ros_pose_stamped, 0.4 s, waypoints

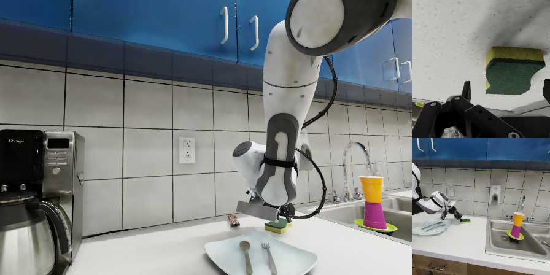R 651 -56 175, 30 -58 -76, 87 49 -3, 87. Camera 14 457 417, 93 -35 8, -35 -94 -2
pose: {position: {x: 0.6513, y: -0.0565, z: 0.1753}, orientation: {x: 0.470, y: 0.811, z: -0.188, w: 0.293}}
gripper: {position: 0.0873}

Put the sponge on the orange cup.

pose: {position: {x: 0.6629, y: -0.0623, z: 0.1481}, orientation: {x: 0.468, y: 0.814, z: -0.174, w: 0.295}}
gripper: {position: 0.0876}
